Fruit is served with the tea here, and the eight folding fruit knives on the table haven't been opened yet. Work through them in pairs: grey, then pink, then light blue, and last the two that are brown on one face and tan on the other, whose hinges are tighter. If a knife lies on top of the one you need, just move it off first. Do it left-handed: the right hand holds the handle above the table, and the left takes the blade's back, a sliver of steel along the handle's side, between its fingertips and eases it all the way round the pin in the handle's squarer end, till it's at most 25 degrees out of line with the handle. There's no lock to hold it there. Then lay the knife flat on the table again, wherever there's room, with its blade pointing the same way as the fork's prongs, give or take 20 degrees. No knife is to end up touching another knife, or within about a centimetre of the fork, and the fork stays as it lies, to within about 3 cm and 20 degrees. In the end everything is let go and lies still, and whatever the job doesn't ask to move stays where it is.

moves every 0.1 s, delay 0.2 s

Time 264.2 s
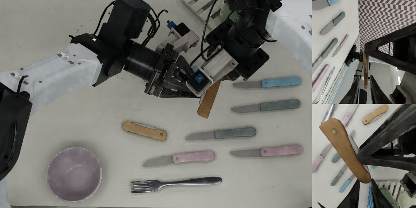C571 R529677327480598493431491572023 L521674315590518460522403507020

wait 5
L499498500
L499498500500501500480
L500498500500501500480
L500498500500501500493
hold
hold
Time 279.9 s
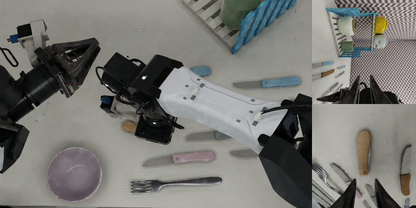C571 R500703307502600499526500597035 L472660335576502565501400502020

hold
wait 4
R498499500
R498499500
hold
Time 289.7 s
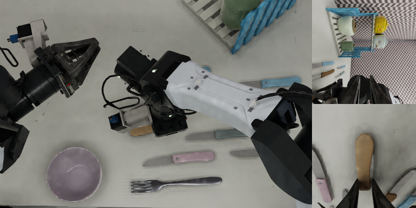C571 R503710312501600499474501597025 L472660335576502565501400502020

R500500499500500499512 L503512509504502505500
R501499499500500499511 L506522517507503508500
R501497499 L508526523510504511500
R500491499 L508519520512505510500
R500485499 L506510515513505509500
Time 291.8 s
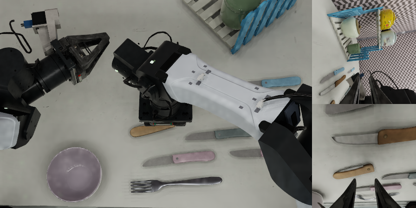C571 R505704311503600495598496478036 L475670343580505560513401490020

R467476492505536502500
R463486488504527501500
R470500486501522498500
R478505489500519497500
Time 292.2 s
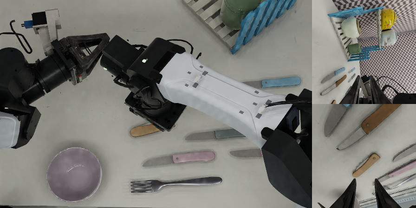C571 R496697309498600499580501440036 L475670343580505560514401490020

R486501494501514498500
R489500496502511499500
R491501497502509499500
R491504497502508499500
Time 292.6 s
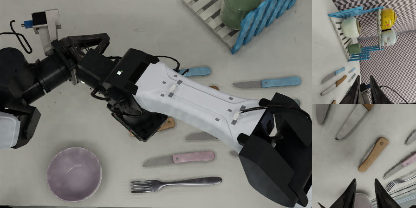C571 R490700307500600498571499430036 L475670343580505560514401490020

R491505497502506499500
R490504498502505500500
R489503499503505500500
R488503499503505501500
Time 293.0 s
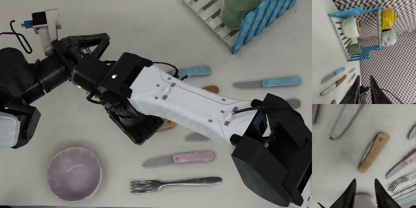C571 R489703305501600497567497426036 L475670343580505560514401490020

R489501500503504501500
R491499500503503501500
R493497501503502501500
R494496501503502501500
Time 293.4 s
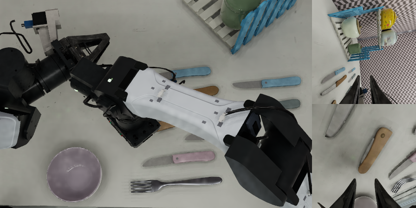C571 R488704305501600496565497424036 L475670343580505560514401490020

R494496501503501501500
R494496501503501500500
R494496501503501500500
R495496501503501500500
R496497500
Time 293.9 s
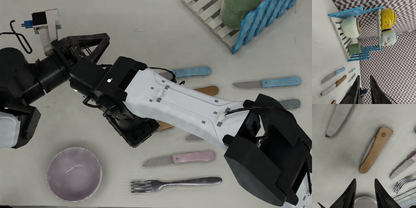C571 R487704305500600497564497423036 L475670343580505560514401490020

R496497499
R496497500
R496497500
R496497500
R496497500
R496497500
R497498500
hold
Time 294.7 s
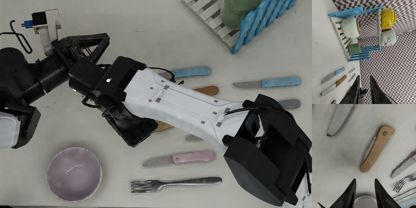C571 R486704305500600497564498423036 L475670343580505560514401490020

R502499502
R502500502
R502500502
R502500502
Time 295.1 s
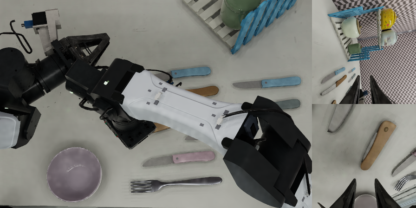C571 R485704305500600498564499423036 L475670343580505560514401490020

R502500502
R502500502
R502499502
R502500502
R502500502
R502500502
R501506501
R501511500501499500500
R501515499
R502514499
R500512500
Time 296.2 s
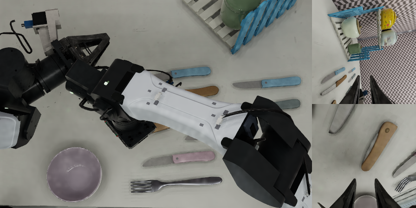C571 R486706305500600499564499423036 L475670343580505560514401490020

R499511500
R500513500
R501512499
R501512499
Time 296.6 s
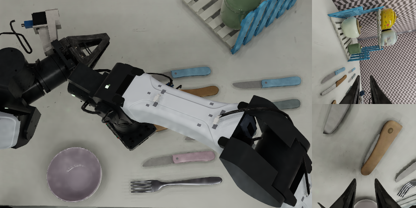C571 R485708305500600499564500423036 L475670343580505560514401490020

R502512499
R502510499
R502508499
R501505499
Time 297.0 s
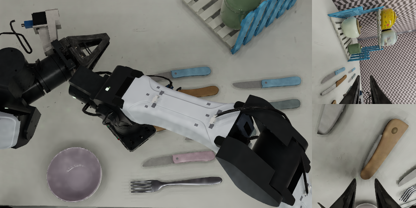C571 R486710305500600499564500423036 L475670343580505560514401490020

R502504499
R502504499
R502504499
R502504499
R502504499
R502504499
R502504499
R502503499
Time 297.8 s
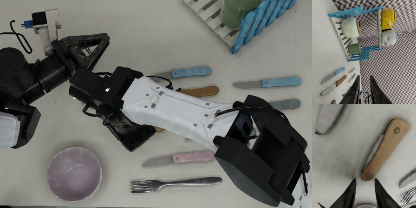C571 R485710305499600499564500423036 L475670343580505560514401490020

R501502500
hold
hold
hold
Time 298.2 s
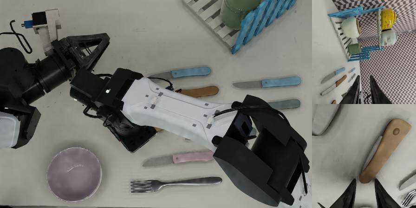C571 R486711305500600499564500423036 L475670343580505560514401490020

R501500500500500500464
R501500500500500500464
R501500500500500500478
R501500500500500500478
R501500500500500500478
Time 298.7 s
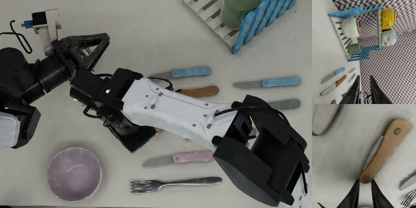C571 R486711305500600499564500423023 L475670343580505560514401490020

hold
R501494500
R501488500
R501473500
R501458500
R499460501
R502465501502494503490
R508471499503489504490
R514470500505482505490
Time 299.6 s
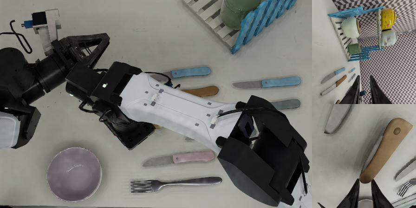C571 R485706305501600499565498424023 L475670343580505560514401490020

R514466503507477508490
R514466507509474510490
R513468509510473510490
R515472511511473510490
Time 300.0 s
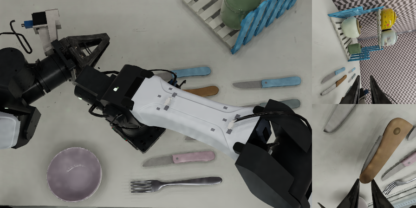C571 R491702302500600500578500438023 L475670343580505560514401490020

R515474512512473510490
R516475512513472509490
R515474513514472509490
R515475513515472508490
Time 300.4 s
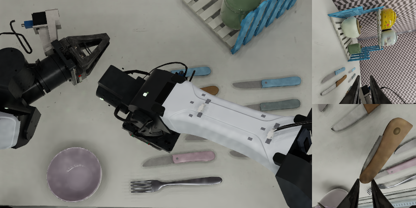C571 R499699302494600505591507460023 L475670343580505560514401490020

R516477513515472508490
R517478513515472507490 L510503491502503503500
R516478513516472507490 L520506482503506505500
R513478513516474506490 L529508474504508507500
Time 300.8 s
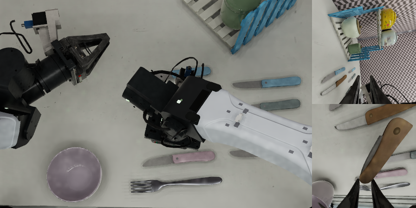C571 R508696302489599511598512487023 L475671343580505560514402490020

R511479513516476506490 L534506470506508508500
R507480513514479506490 L529503474507506507500
R507481512514480505490 L527503476507504507500
R507481512515481505490 L527505477506503507500
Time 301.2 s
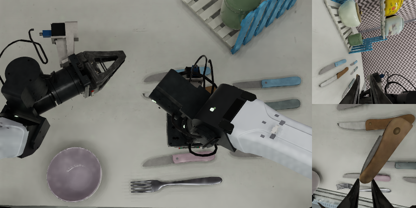C571 R515695303485597518598513511023 L486674333586509550519403485020

R506482511514482505490 L525504479506503506500
R506481512515482504490 L527505479506503506500
R505481513515482504490 L528505480507503506500
R504481512515483504490 L527505481506503506500
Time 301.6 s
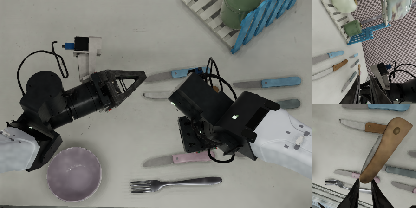C571 R520694303481596523594511532023 L496677323589512543524405478020

R504481512514484504490 L526507484506502506500
R501481512514485504490 L524509489505501506500
R500481512513487504490 L523509492505501506500
R499482511512488504490 L521507495505501505500
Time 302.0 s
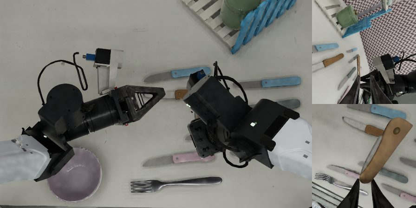C571 R523693303479594527589507545023 L504678316591514539526408472020

R497482511511491504490 L517501500505500503500
R496482511510493505490 L515498502505500502500
R495483510509494505490 L514498503504500502500
R495483510508495505490 L514499503504500502500
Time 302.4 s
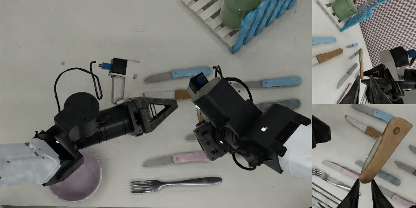C571 R525693304478593530584502555023 L509681312592517536529410468020

R495483510508496505490 L514500503503500502500
R495483510508496506490 L513500502503500502500
R496483510508496506490 L513500502503500502500
R496483510508497506490 L512499502503500501500
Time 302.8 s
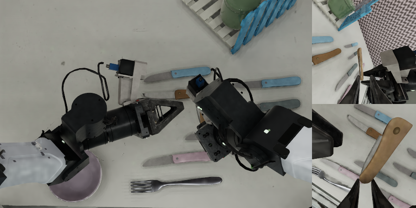C571 R526693304478592531581500558023 L511682312592518535530411466020

R494483510507498506490 L510499504
R493483510506499507490 L507498505
R493483510506500507490 L506496505
R493483510505500507490 L506495505
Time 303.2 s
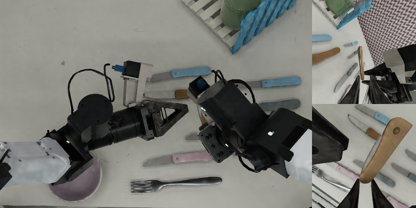C571 R526693304478592532580498561023 L513683311592519534531412465020

R492484509505500507490 L506495505
R492484509505500507490 L506495505
R492483509505500507490 L506495505
R492484509505500507490 L506495505
R492484509505500507490 L505496504
R492483509505500507490 L502499502
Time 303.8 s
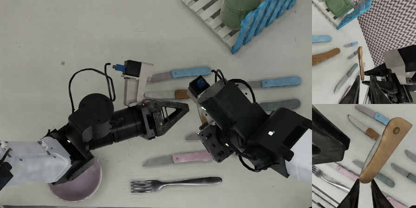C571 R526692304478592532580498561023 L514682312592518534531412464020

R492484509505500507490
R492484509505500507490
R492483509505500507490
R492484509505500507490
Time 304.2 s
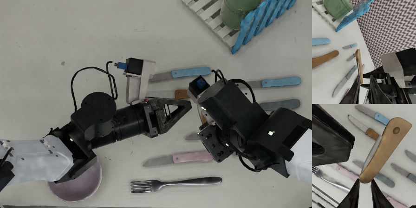C571 R526692304477592533579498561023 L514681313592518535531412463020

R492484509505500507490
R491484507505499507490
R489484506505499507490
R488484505505498507490
R488484505505498507490
R488484505505498507490
R488484504505498507490
R489484505505498507490
R489484505505499507490
R489484506505499507490
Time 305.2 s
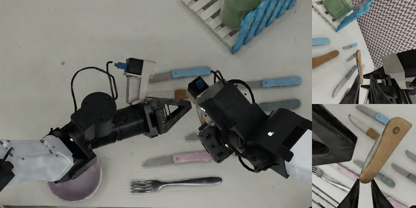C571 R526692304477592532579498561023 L514681313592518535531412464020

R490484506505499507490
R490484506505499507490
R490484506505499507490
R490484506505499507490
R490484506505499507490
R490484506505499507490
R491485506504499506490
R492490504503499505490
R494493502501499503490
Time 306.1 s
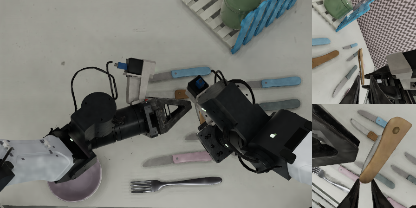C571 R525690305474590535579498562023 L514681313592518535531412464020

R495494502
R496495501
R496495501
R496495501
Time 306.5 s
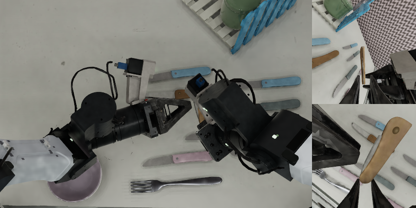C571 R524690305473589536579499562023 L514681313592518535531412464020

R496495501
R496495501
R496495502
R496495502
R497496502
R498496502
R498497501
R498497502
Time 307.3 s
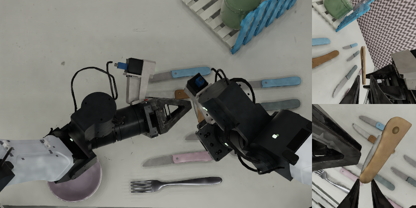C571 R524689305472589536578499562023 L514681313592518535531412464020

R498497502
R498497502
R498497502
R498497502
R498497501
R499498501
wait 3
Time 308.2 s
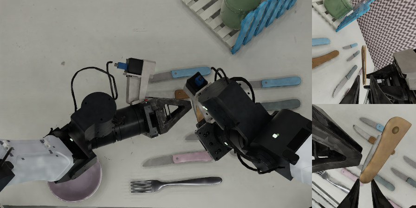C571 R523689305472589536578500562023 L514681313592518535531412464020

R498499499
R497499497500499500490
R495500495500498500490
R495501494
R497501495500498500490
R498501497
R499501498
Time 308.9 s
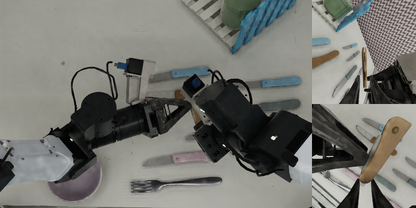C571 R522688304471589536577500564023 L514681313592518535531412464020

hold
hold
hold
hold
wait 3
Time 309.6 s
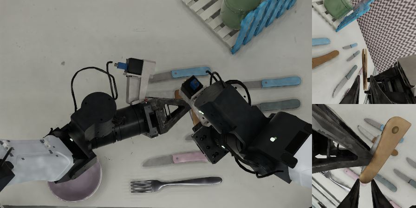C571 R521688304470589536576500565023 L514681313592518535531412464020

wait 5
R501501499
hold
R502501501
R503502502499501500490
R503502502
R503502502
R503502501
R503502501
R503502501
R503501501
R503501501
R502501501
R502501501
R502501501
R502501501
hold
hold
hold
hold
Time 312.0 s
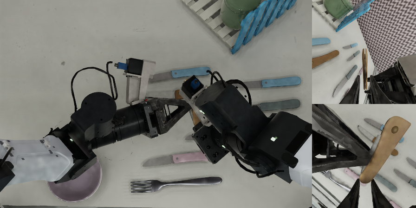C571 R522688304470589535576500564023 L514681312592518535531412464020

hold
hold
R499501498
R498500497
R498500498
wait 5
R499500498
R499500498
hold
hold
hold
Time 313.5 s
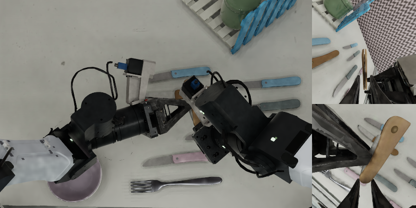C571 R522688304470589535576500565023 L514681312592518535531412464020

L500500500500500500480
L500500500500500500480
L500500500500500500493
hold
hold
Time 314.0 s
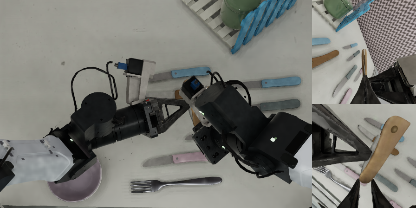C571 R521688304470589535577501564023 L514681312592518535531412464000

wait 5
R502500500501497498490 L500500498500501501500
R503501499502495498490 L499500497500502502500
R506501498503491496490 L498500494499505503500
R508502497504487494490 L496499492498506504500
R511501497506481493490 L494498490498509505500
R512501498508477491490 L493498487497512505500
R513501498508475490490 L492499485497514506500
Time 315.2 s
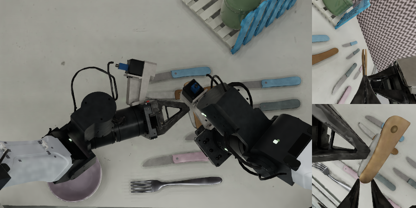C571 R523689303471589535571496570023 L514681310593520531531412464000

R513500499508474490490 L492498485496514506500
R512499500508474491490 L493497485496514506500
R512499500508474491490 L493498485496515507500
R511499501508474491490 L493498485496515507500
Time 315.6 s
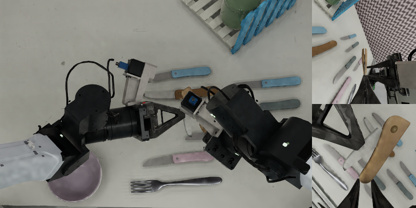C571 R527689302471589535552484584023 L512681307595525519531412464000

R509498501508473491490 L492498484496515506500
R508498501507473490490 L491498484496515506500
R507498501507473490490 L491498483496515506500
R505496502507473491490 L491497484496515506500
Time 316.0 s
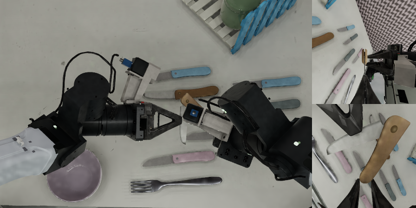C571 R530688303472589535530473592022 L510680303595531506531412464000

R504494502507473491490 L491495484496515506500
R502492503507473491490 L491494485497515506500
R501491504508473491490 L491493485497514505500
R499490504507473492490 L491492486497514505500
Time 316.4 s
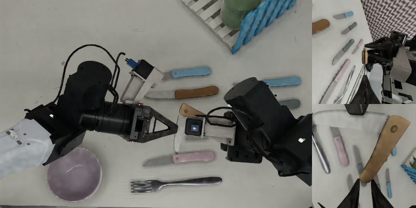C571 R532688303473590534504466594022 L508681299593537490531412464000

R498491504507473492490 L491493485497513505500
R497490504507473492490 L491493486497514505500
R496492503506473491490 L491495486496514505500
R494492503505473491490 L491495486495514504500
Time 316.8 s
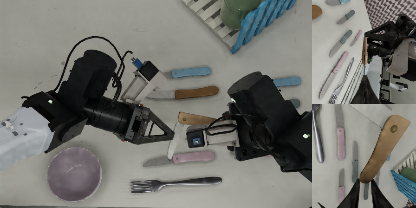C571 R532685305473589536475458587022 L506679295588541476531413463000

R493492503505473491490 L490495486496514504500
R491492503505473491490 L490495487496514504500
R491492502505474491490 L491495486496514505500
R490492501505474491490 L490495486496514505500
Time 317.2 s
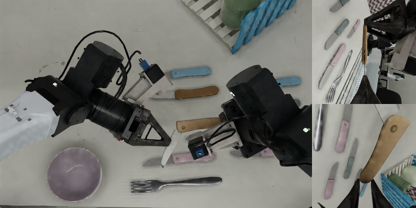C571 R531682306474590535454456577022 L504678292583544465531412463000

R488492500505474491490 L490495486496513505500
R490495499503480493490 L491495489497510503500
R490496498503482494490 L491496490497508503500
R491496498502483495490 L492496491497508503500
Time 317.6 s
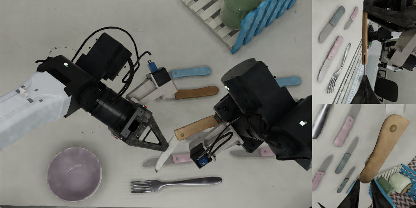C571 R529680307474590536435457562022 L502678289576546454530412462000

R491495498503483494490 L493494492497508503500
R493496498501486495490 L494495494497506502500
R493496497501486495490 L494495492497506502500
R492497497501485495490 L494495492497507503500
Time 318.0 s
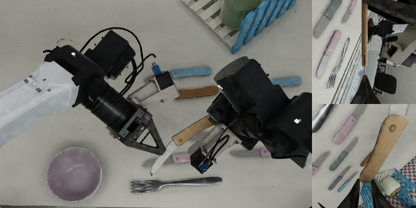C571 R526679307474590536426457552022 L501677288571547448530413462000

R494498497501488495490 L495494494497505502500
R496499497500491497490 L496495496498504502500
R497500496499494498490 L496495497
R499501497498495498490 L497495498
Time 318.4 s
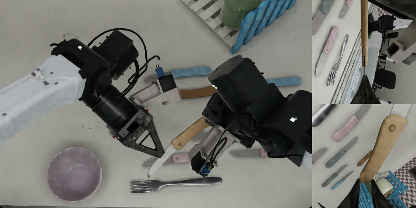C571 R525677307474590536420459544022 L500677286568547444529412461000

R499501497498496498490 L497495498
R499501497498496498490 L498495499
R500501497498496499490 L498495499
R500501498498497499490 L498495499
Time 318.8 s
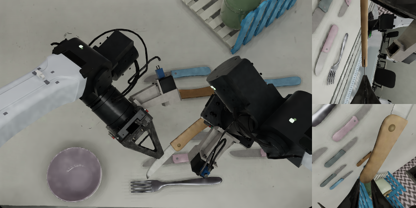C571 R524677307473589536419459543022 L500677286567547443529412461000

R500502498497497499490 L498495499
R500502497497497499490 L498495499
R500502497497497499490 L498495499
R500502497497497499490 L498495499
R501502497497497498490 L498495499
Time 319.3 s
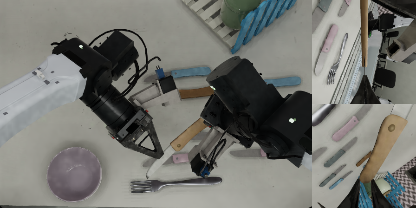C571 R524677307473589536419459542022 L500677286567548443529413461000

R501502498497498498490 L499496500
R502503498497498498490 L499498500
R502504498497498498490
R502505497497499498490
